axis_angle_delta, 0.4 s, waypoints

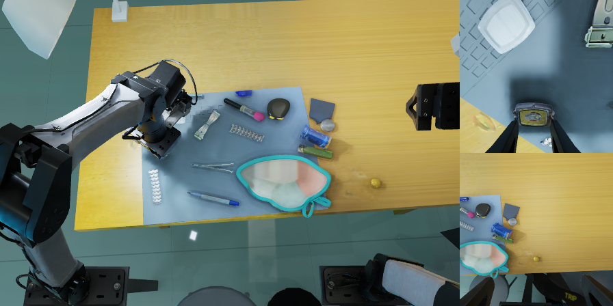R 276 -350 296, 46 3 -89, 3 -100 -1, 92. L 304 151 27, -2 1 -100, -58 -81 0, 36. Camera 2 0 839, 33 -1 -94, 0 -100 1

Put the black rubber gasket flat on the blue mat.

right position: 0.0 0.0 0.0
left position: 0.1 0.0 -0.8; rotation: -0.90 0.41 -0.13 0.2; gripper: 3.6
